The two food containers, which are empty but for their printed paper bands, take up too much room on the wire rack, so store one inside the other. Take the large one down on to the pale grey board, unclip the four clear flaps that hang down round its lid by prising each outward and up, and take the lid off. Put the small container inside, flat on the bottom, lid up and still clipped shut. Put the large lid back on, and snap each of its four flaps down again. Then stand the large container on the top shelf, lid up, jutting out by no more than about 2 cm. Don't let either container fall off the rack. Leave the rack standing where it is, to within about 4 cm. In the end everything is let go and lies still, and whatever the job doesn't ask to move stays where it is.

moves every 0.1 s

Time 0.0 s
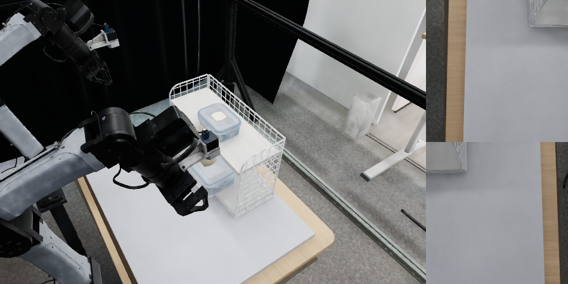C542 R489639365542587527554500416095 L414641479541588525555499416094

L512499491498496495500
L524497482496492489500
L524496483496491489500
L527491483496487485492
L531488484496484483492
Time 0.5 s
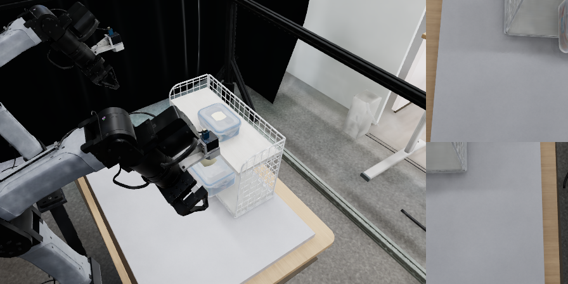C542 R489639365542587527554500416095 L421642472546586522559489420089

L526491487497487485495
L529489487496485483495
L532488487496483482495
L527488490497485484500
L530487488496485483495
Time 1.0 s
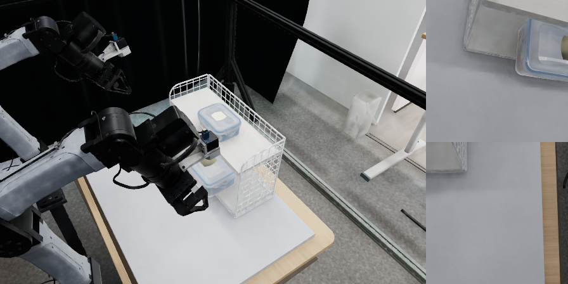C542 R489639365542587527554500416095 L432641462556580522565474428082

L532486489496482481495
L527487491497485484500
L530486488496484482495
L533483489496482480495
L528486492497484483500
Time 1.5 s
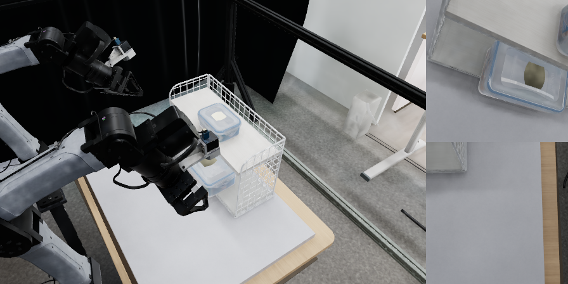C542 R489639365542587527554500416095 L442640453565572525569459440074

L531485490496484482495
L534486491495481481495
L529490492496484484500
L532490489495484483495
L533488489495482481495
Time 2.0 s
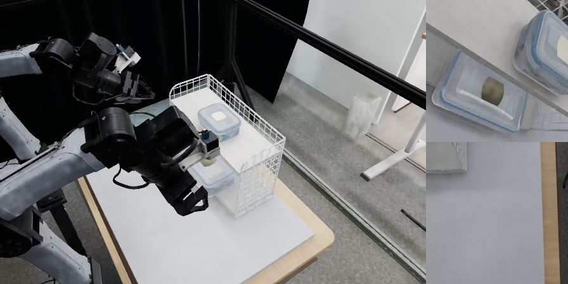C542 R489639365542587527554500416095 L453638446572563531569445453067

L528487493496484483500
L531488489495484482495
L533487489495482481495
L527488493496485484500
L528487489495486483495
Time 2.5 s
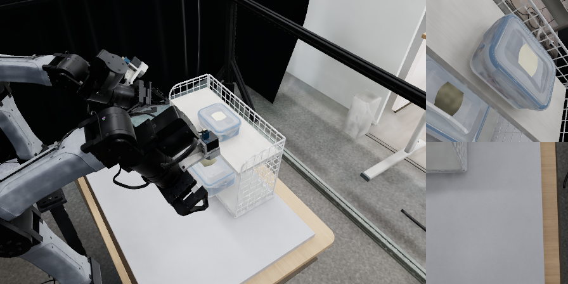C542 R489639365542587527554500416095 L464639438575554537565433466060

L526481492495485482495
L526478491496485481500
L520480493497489485500
L516481496497489486500
L514481498497490487500
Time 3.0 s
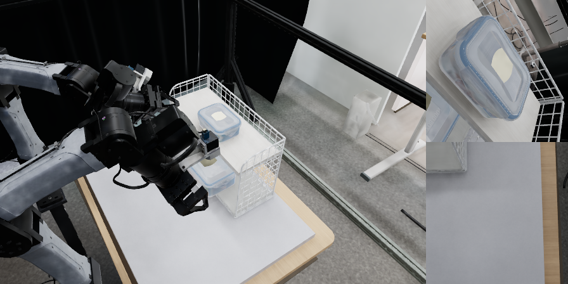C542 R489639365542587527554500416095 L472637434577546544560423476057

L515481496498491487500
L514485495498492489500
L512486497498493491500
L510485498498493491500
L509486498499494491500
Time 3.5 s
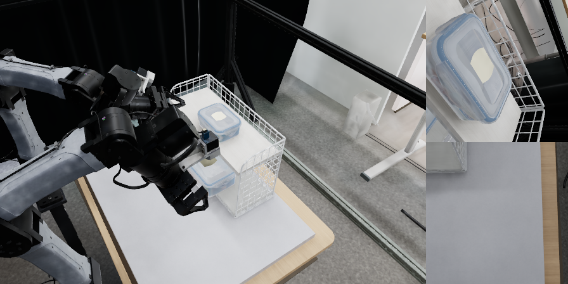C542 R489639365542587527554500416095 L476636431578542547555418482057

L509487497499494491500
L509488497499495493500
L507489499499495494500
L504489501500496495500
L502490501500497495500
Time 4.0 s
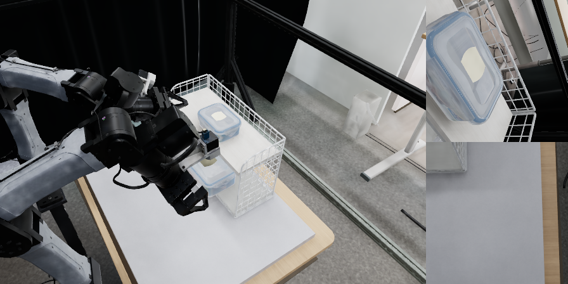C542 R489639365542587527554500416095 L478635430578540549552416485057

L502490501500497496500
L502491501500498496500
L502492500501498497500
L502495500
L501497500
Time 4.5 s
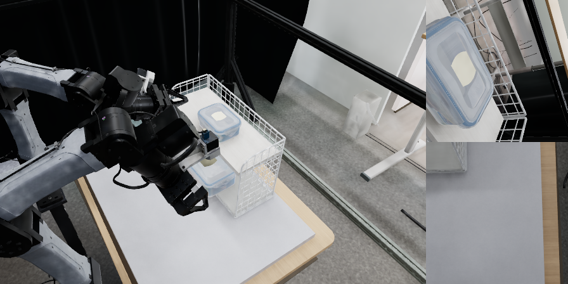C542 R489639365542587527554500416095 L478633430578537551550414485057

hold
hold
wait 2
L504515504495498495500
L508529509490495490500
L507529508490495491500
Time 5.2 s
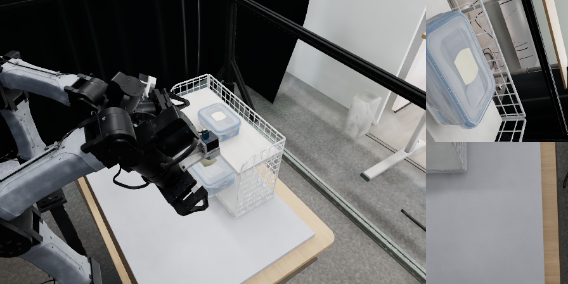C542 R489639365542587527554500416095 L479638431578536551547412489057

L508530511487494487500
L511526512484493482500
L508524511487494486500
L511525511487495486500
L515524512486495485500
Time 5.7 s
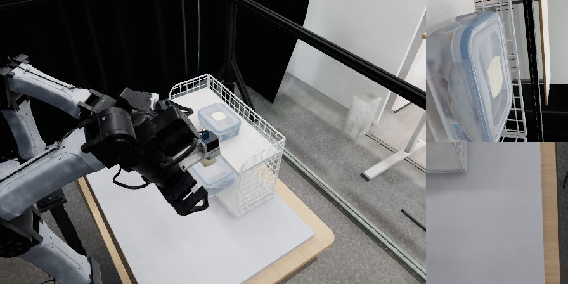C542 R489639365542587527554500416095 L483647434579531554534406505057

L520528515488496488500
L522527516491498492500
L518518511494500494500
L515512508495502496500
L514509506497502497500
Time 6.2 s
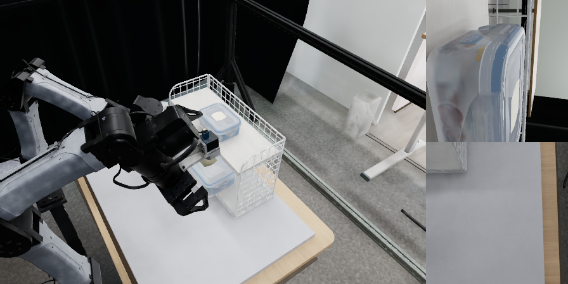C542 R489639365542587527554500416095 L489654440578528556525404513057

L514510507497502499500
L512508506498502499500
L511503505498503499500
L511500504498503498500
L512499504498503498500
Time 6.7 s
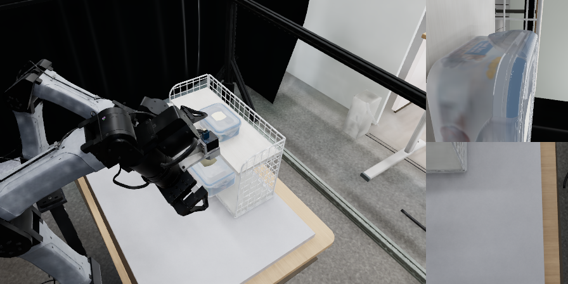C542 R489639365542587527554500416095 L493657442578528555524404515057

L512502504499503499500
L510503504
L508502502
L505501501
L504500500
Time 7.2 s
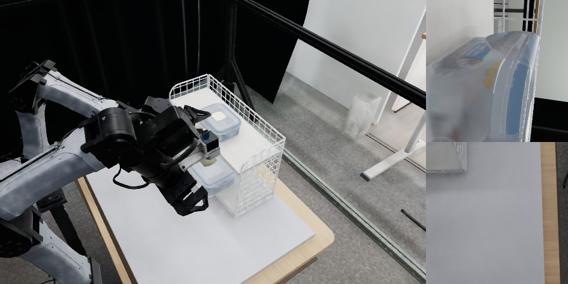C542 R489639365542587527554500416095 L495657443579528555524404515057

L504500500
L504501500499503501494
L503501501499502501494
L502501500500501501488
L500502500500501501488
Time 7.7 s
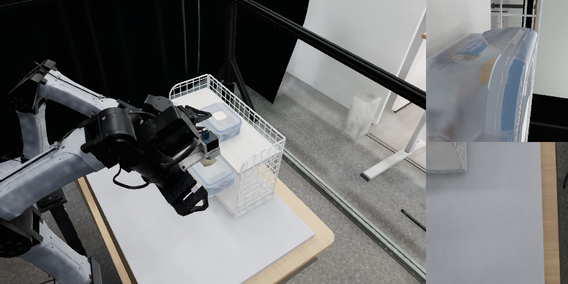C542 R489639365542587527554500416095 L496657444580528553524404515045

L500503500500500501488
L499502500500500501488
L499502500500500501488
L499501501500500500488
L499500501500499500488
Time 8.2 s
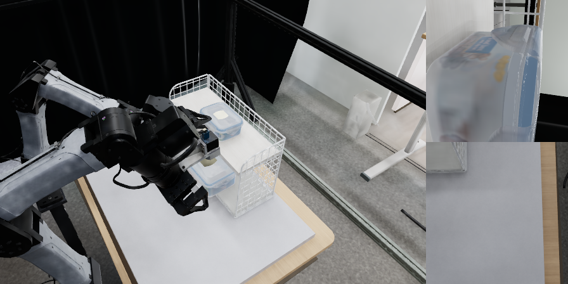C542 R489639365542587527554500416095 L496657443580529553524404515029

L499500500500499500494
L499500500500499500494
L499500501500499500494
L499500501500499500504
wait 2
L499489500
L500479500
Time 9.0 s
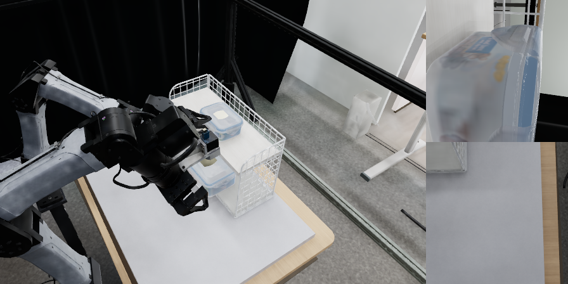C542 R489639365542587527554500416095 L496657443580530553526404515029

L500469500
L500461500
L499469500
L497479501
L496487501
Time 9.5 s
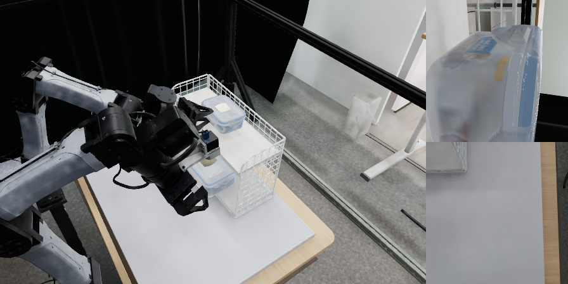C542 R489639365542587527554500416095 L497651443579531553528405515029

L496487501
L497485500499500496500
L497484500499500495500
L497484500499500495500
L498484500499500495500
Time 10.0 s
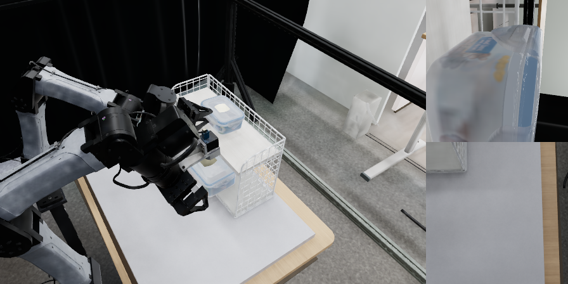C542 R489639365542587527554500416095 L496650443579531553528405515029

L498486501499500496500
L499491500500500497500
L501496500
hold
hold
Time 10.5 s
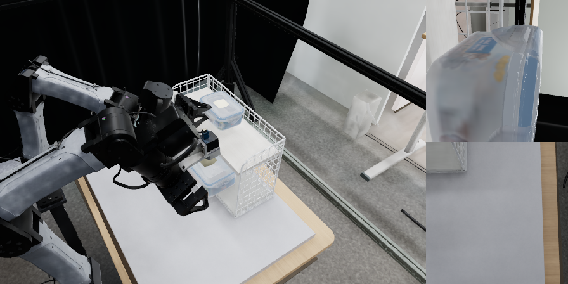C542 R489639365542587527554500416095 L496647443580529553525404515029

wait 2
L500502500
L500502500
L500503500
L500503500
L500503500
L500503500
L487503492500501501500
L474504485500503501500
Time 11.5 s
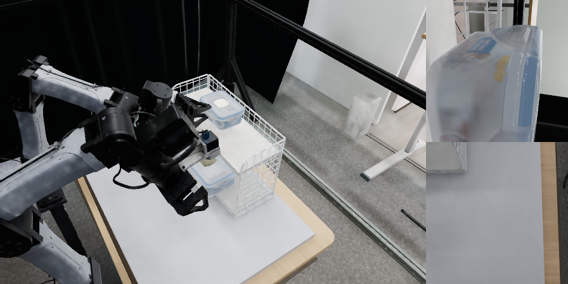C542 R489639365542587527554500416095 L495647443580529553525404515029

L462503480500504501500
L469497481500504499500
L469494483499504498500
L467498486499504498500
L459505485500505500500
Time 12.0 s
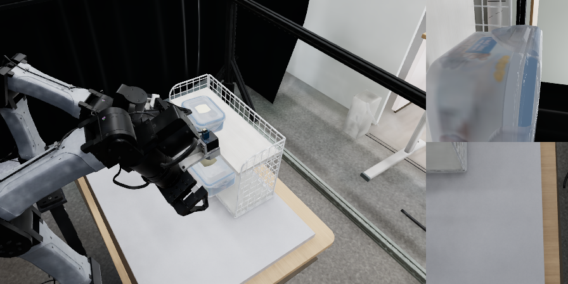C542 R489639365542587527554500416095 L481647437583529548526404513029

L469503487499504500500
L469501490499505500500
L466503493499506500500
L457510493500508502500
L468507492500507502500
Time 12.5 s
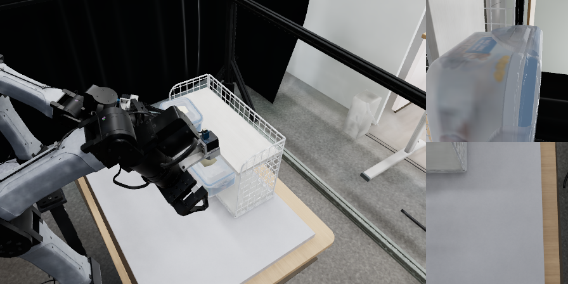C542 R489639365542587527554500416095 L465646435586526544523404512029

L469509492500509502500
L468517493500511504500
L461525495501513506500
L462526499501514505500
L466530503501515504500
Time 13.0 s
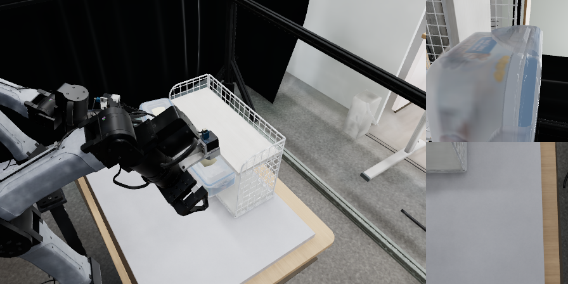C542 R489639365542587527554500416095 L450648436590524535522403511029

L469539506501515506500
L482533501501513506500
L484530499501514505500
L483532500500515504500
L476540506500516504500
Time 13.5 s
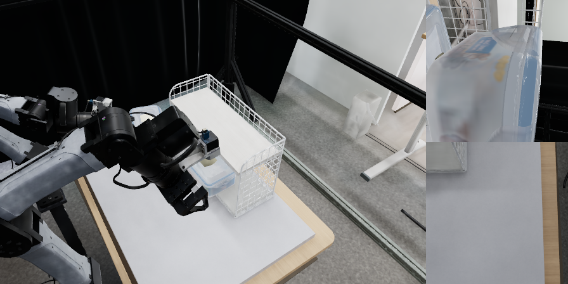C542 R489639365542587527554500416095 L439658443592526528525404508029

L481530501500515503500
L483529497500517503500
L482530496500519503500
L477540499499519505500
L482533495499518504500
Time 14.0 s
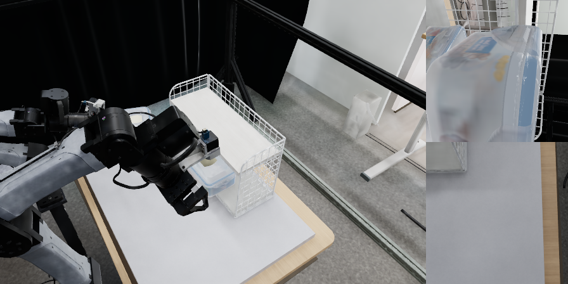C542 R489639365542587527554500416095 L428667452594525523524403505029

L483532489499521504500
L481532489498523503500
L476536494498522502500
L482529489498521501500
L483527483497525500500
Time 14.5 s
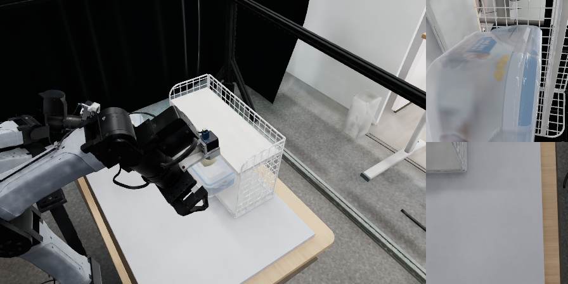C542 R489639365542587527554500416095 L419678459595528515528404502029

L482526484497526499500
L475531492497524499500
L482523486497522497500
L484516483500523494500
L484510487503523490500
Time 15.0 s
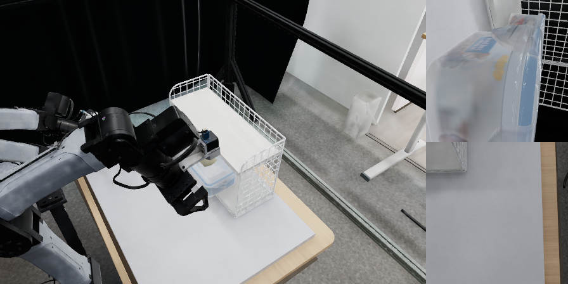C542 R489639365542587527554500416095 L410692462593536499536407502029

L482510495503519489500
L485518491501516489500
L489517486501513489500
L494509486502509488500
L499503487501505488500
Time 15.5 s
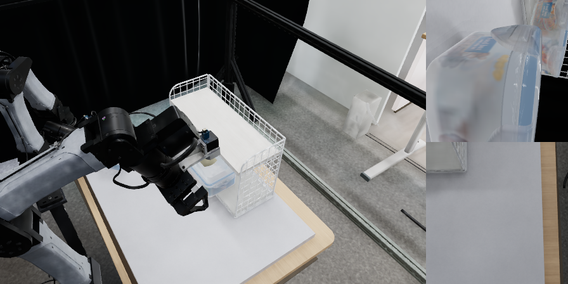C542 R489639365542587527554500416095 L404704464592536485535407493029

L502500490499502490500
L503500492495500491500
L504498494494498491500
L503500494493498493500
L502502494494498494500
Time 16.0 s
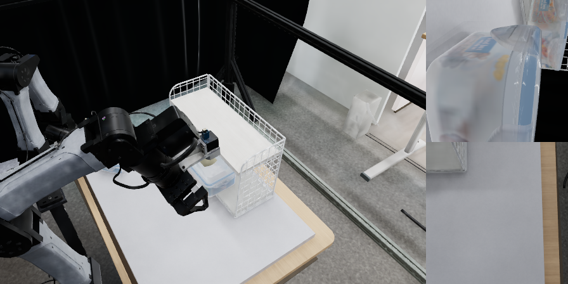C542 R489639365542587527554500416095 L404707463593532483530405490029

L501504493494499496500
L501506492494499497500
L501505492494499498500
L500504491495500498500
L500504491495500499500
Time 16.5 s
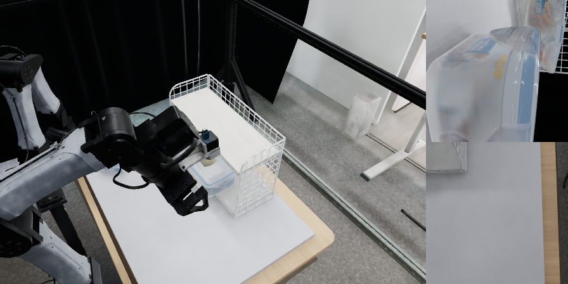C542 R489639365542587527554500416095 L405708464595528484527404492029

L499504490495500500500
L499503491495500500500
L499503490495500501500
L499503491495501501500
L499502492496501501500
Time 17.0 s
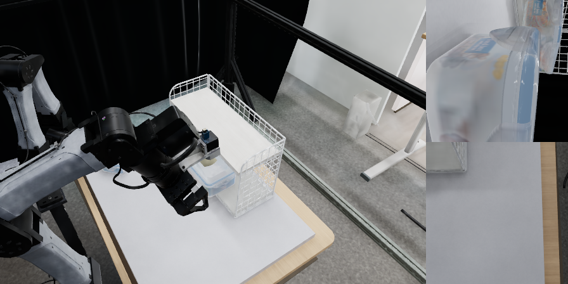C542 R489639365542587527554500416095 L405708463595526485526404493029

L499502493496501501500
L499501494496501501500
L500501494497501502500
L500501495497501501500
L500501497
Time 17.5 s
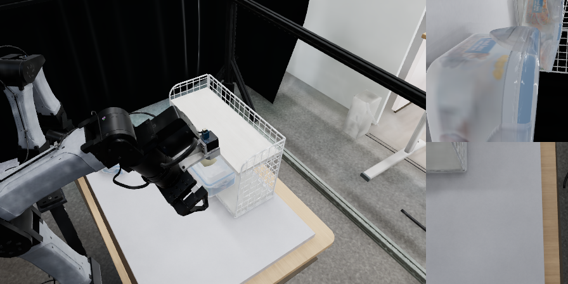C542 R489639365542587527554500416095 L405708462595526484525403494029

L499500498
L499501498
hold
hold
hold
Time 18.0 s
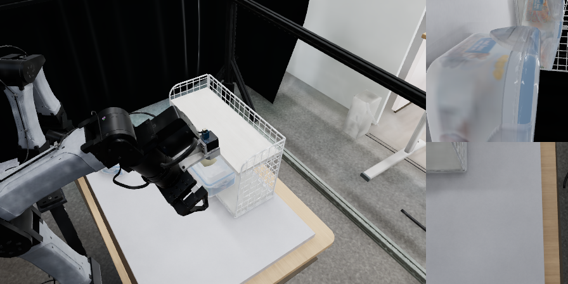C542 R489639365542587527554500416095 L405708462595526483525403494029

hold
hold
L500500500499500501524
L500500500499500501524
L501497502500499499515
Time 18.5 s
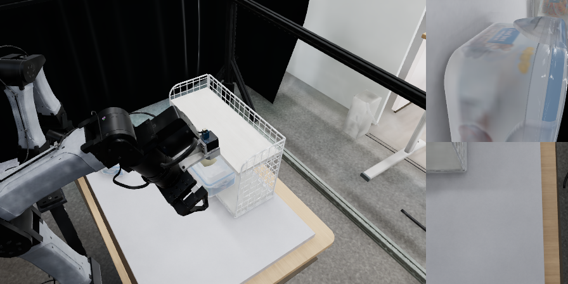C542 R489639365542587527554500416095 L404710460593531480531405495051

L503492505501497495500
L503492505501497495500
L503492505502497495500
L493487507502497495500
L483483508503496496500
